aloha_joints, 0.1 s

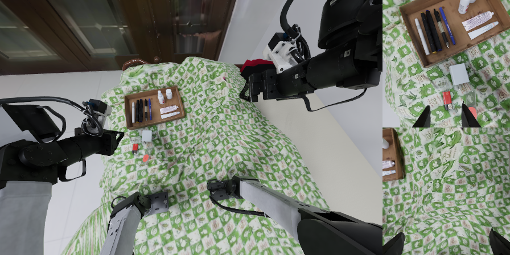R joints -13 78 99 -85 -6 -11, 278 -233 326, 46 1 -89, 0 -100 -1, 92. L joints 24 61 54 -55 24 37, 255 232 197, 56 -19 -81, -31 -95 1, 32. Camera 89 17 568, 39 -13 -91, -15 -99 7
[0.426, 1.056, 0.934, -0.959, 0.420, 0.638, 0.34, -0.223, 1.367, 1.728, -1.475, -0.102, -0.193, 1.00]

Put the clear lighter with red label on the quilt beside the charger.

[0.438, 1.044, 0.969, -0.973, 0.453, 0.632, 0.34, -0.223, 1.367, 1.728, -1.475, -0.102, -0.193, 1.00]
